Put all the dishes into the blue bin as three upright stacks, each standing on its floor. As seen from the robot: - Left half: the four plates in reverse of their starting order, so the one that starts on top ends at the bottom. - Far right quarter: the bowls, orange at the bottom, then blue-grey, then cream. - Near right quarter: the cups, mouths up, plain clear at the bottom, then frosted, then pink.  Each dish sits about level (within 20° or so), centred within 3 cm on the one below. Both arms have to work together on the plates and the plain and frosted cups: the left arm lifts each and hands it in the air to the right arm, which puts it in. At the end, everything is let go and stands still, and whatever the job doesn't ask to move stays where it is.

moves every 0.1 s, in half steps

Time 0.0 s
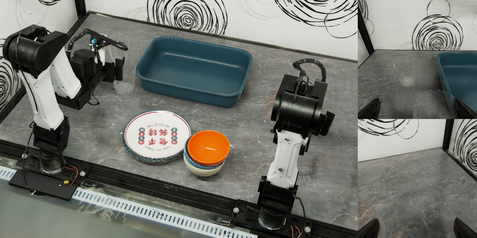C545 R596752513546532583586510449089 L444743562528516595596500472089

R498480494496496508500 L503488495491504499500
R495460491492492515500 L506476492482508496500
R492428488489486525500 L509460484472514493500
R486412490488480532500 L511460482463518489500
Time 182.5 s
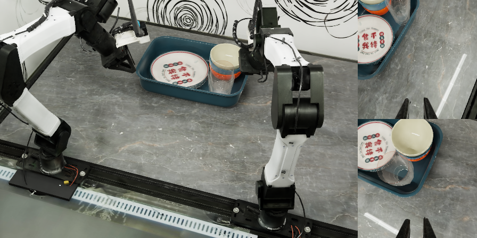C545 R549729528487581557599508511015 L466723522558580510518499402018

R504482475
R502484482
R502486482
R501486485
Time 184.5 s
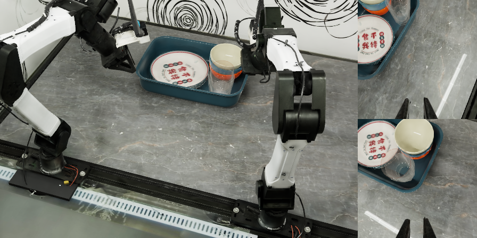C545 R549727525486581557599508513015 L466723522558580510518499402018

hold
hold
hold
hold
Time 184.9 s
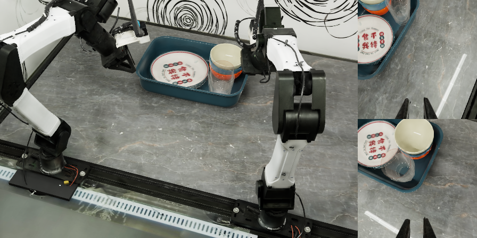C545 R549727525486581557599508513015 L466723522558580510518499402018

done
